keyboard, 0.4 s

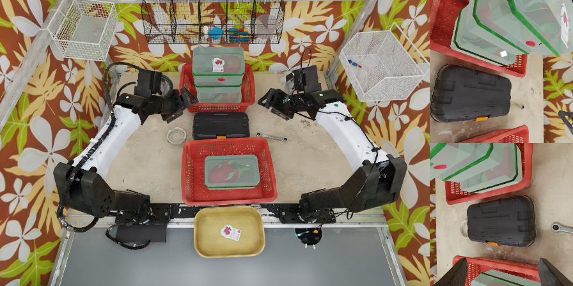R 184 655 522, -50 71 49, 79 60 -7, 68. L -104 639 510, 59 65 47, 71 -70 8, 83. Camera 887, -1 87 49, 100 1 0

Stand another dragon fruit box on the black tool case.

R> d4 r15 w41 i2 e2 j5 x1 L> a14 r18 w42 i2 q2 l3 x1
